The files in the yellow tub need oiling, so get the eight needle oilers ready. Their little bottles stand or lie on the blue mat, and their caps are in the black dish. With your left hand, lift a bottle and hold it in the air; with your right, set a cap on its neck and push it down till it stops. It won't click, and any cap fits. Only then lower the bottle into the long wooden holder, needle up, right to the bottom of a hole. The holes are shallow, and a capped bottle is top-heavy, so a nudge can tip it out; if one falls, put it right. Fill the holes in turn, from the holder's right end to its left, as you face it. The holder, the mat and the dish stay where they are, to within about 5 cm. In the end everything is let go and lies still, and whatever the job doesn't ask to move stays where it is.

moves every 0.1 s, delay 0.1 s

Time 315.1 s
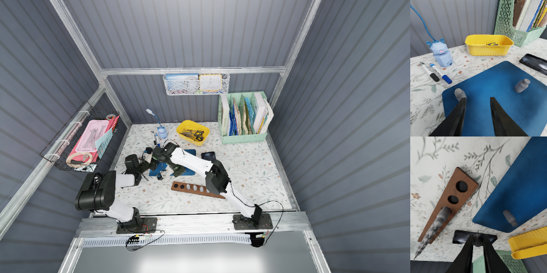C551 R465701347511599513450494586015 L424703376549536579585499447041

R551492542502492499500
R552490534503493502500
R551494531504494503500
R550509523504495502500
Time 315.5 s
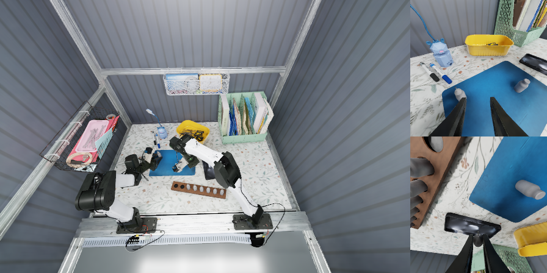C551 R485701359515598511448498585015 L424703376549536579585499447041

R548521517503495501500
R537528510502496500500
R527529507502497501500
R511526507503498502500
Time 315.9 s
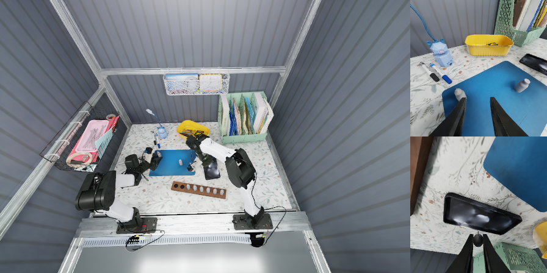C551 R504707361517598510448500585015 L424703376549536579585499447041

R503525505502498502500
R497522506502498502500
R496521505
R498520502500499500500
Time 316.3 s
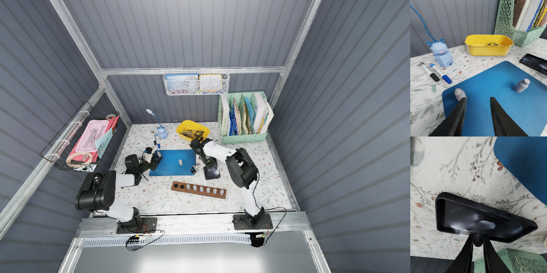C551 R506714361516598512448499585015 L424703376549536579585499447041

R499520501
R500519500
R501519499498499498500
R501517498497499498500
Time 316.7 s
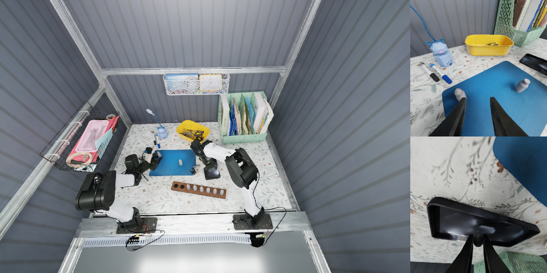C551 R506717362515598513448497585015 L424703376549536579585499447041

R501516498497499497500
R502515498497499497500
R502515498497499497500
R502515498497499497500
R502515498496499497500
R502515498496499497500
